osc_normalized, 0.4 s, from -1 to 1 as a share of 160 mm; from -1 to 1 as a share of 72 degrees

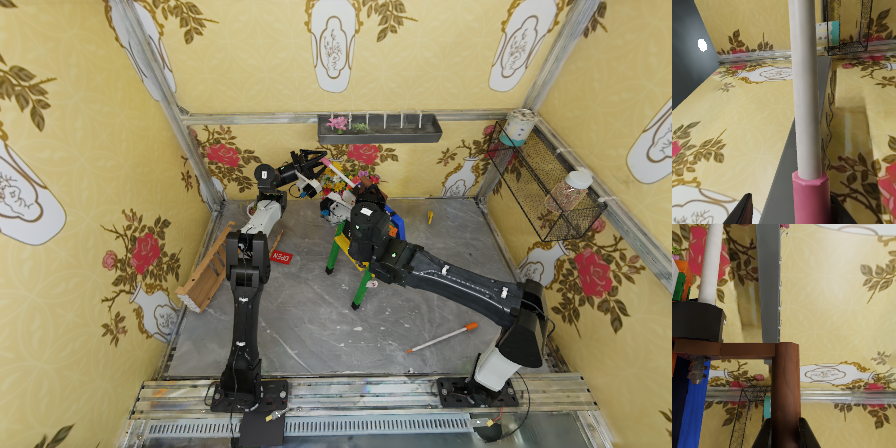R 370 -28 416, 97 -22 0, 0 0 100, 16. L 569 98 368, 24 -94 26, 18 -22 -96, 43. Camera -140 64 889, 65 0 -76, -1 -100 -1

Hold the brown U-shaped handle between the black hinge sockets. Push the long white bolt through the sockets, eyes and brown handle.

[0.000, 0.000, 0.000, 0.000, 0.000, 0.000, 1.00, 0.050, 0.024, -0.004, -0.002, 0.000, 0.002, 0.08]
